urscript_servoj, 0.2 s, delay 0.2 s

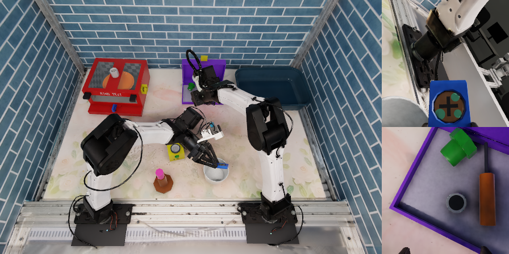R joints 26 126 98 -26 -2 2, 502 -57 65, 50 28 -82, 42 -91 -5, 54. L joints -47 115 68 -8 79 6, 150 -103 128, -66 -74 -16, -57 35 74, 31. Camera -118 -8 833, 51 -1 -86, -1 -100 1
servoj([0.4622, 2.2006, 1.7017, -0.4493, -0.0282, 0.0378]) # right
rq_move(106) # right
servoj([-0.8140, 2.0130, 1.1905, -0.1401, 1.3782, 0.1079]) # left
rq_move(169) # left

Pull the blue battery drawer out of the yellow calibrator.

servoj([0.4929, 2.3049, 1.8719, -0.5424, 0.1084, 0.1519]) # right
rq_move(110) # right
rq_move(255) # left
